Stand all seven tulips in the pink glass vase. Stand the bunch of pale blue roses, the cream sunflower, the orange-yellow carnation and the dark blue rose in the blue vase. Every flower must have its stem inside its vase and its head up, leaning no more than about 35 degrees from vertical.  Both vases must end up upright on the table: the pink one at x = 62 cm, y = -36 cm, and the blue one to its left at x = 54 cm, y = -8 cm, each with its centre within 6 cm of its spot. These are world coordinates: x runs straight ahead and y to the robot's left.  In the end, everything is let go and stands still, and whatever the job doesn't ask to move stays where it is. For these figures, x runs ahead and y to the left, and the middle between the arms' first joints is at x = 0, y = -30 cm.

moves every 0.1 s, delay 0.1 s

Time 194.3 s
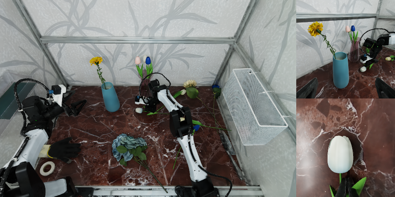C550 R492720402457590505515502599000 L413647375565509576576498435095

R501496501
R501490500
R502485499
R502473493
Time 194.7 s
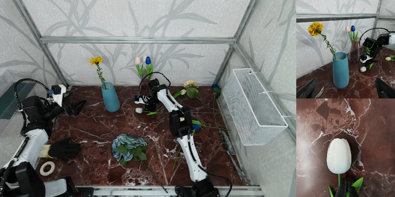C550 R491717403457590506515500599000 L413647375565509576576498435095

R503464487
R503454482
R503439481
R502440488
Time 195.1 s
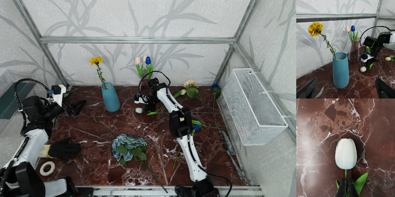C550 R491714399459591501515505599000 L413647375565509576576498435095

R503448492504500501500
R504462495504500501500
R504473496
R504477497
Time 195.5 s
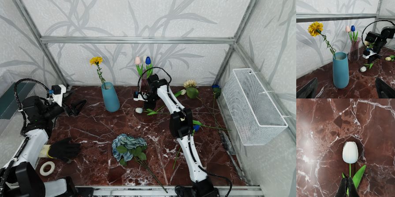C550 R491707398458591503515504599000 L413647375565509576576498435095

R503477497
R503478498
R502484499
R502493500
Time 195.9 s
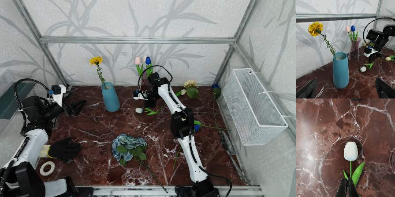C550 R491700397457590505515501599000 L413647375565509576576498435095

R502503500
R502507500
R501506500
R500504501
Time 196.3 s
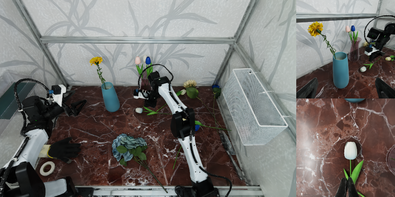C550 R492700397457590505515501599000 L413647375565509576576498435095

R500504501
R500504501
R500504501
R499504501
R499504501
R499504501
R502506502499500500514
R504509502499500500508
R509518504499499500520
R514528505499499500512
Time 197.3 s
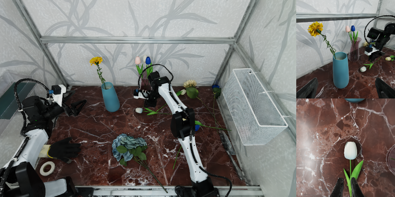C550 R492703397458591504514502599018 L413647375565509576576498435095

R510535506499499500515
R504531508502499501507
R496519510504499502500
R492517508504499502500
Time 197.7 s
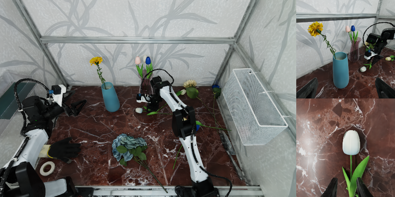C550 R496712397459591502515504599029 L413647375565509576576498435095

R491514506503499502500
R490518503
R490517501
R490518500
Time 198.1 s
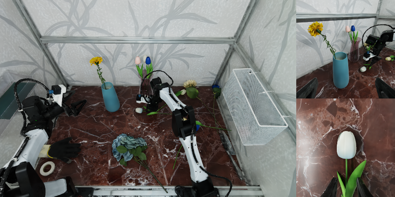C550 R494714400458590506514500599029 L413647375565509576576498435095

R491520498
R492521497
R493522497
R493520497
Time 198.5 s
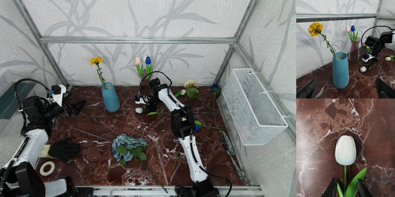C550 R493716400458590506513499599029 L413647375565509576576498435095

R495517497
R496515497
R497513496
R497513496
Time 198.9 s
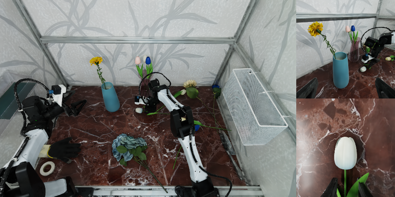C550 R492718400457590506513499599029 L413647375565509576576498435095

R497513496
R497512496
R498510496
R498507497
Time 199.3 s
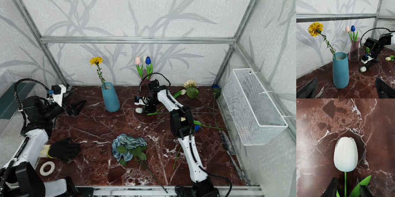C550 R492720399458590505513501599029 L413647375565509576576498435095

R499503499
hold
hold
hold
R499501499500500500472
